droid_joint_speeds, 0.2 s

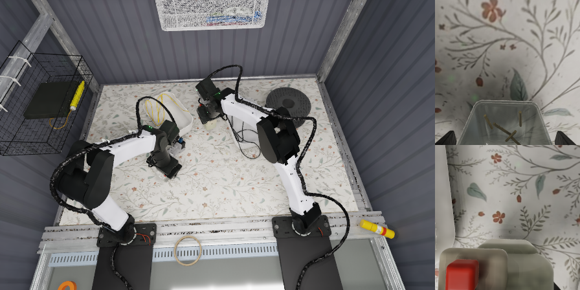R joints 36 132 110 -39 4 10, 465 11 72, 43 23 -87, 42 -91 -2, 54. L joints -28 95 55 -50 0 10, 234 180 27, -1 1 -100, -62 -79 0, 79. Camera -158 -11 871, 51 -1 -86, -5 -100 -1

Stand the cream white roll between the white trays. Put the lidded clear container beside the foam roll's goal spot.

[0.00, -0.01, -0.04, 0.04, 0.00, 0.00, 0.86, 0.00, 0.00, 0.00, -0.01, -0.01, 0.00, 0.14]
